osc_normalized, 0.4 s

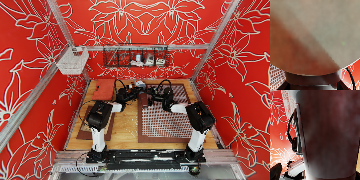R 369 6 207, 17 99 0, -14 2 -99, 94. L 440 13 183, 52 -85 -4, 5 -1 100, 57. Camera -136 63 872, 65 1 -76, 0 -100 -1

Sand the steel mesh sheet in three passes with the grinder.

[0.023, 0.004, 0.041, 0.027, -0.060, -0.013, -0.95, 0.000, 0.003, -0.001, 0.002, -0.002, 0.007, 0.63]
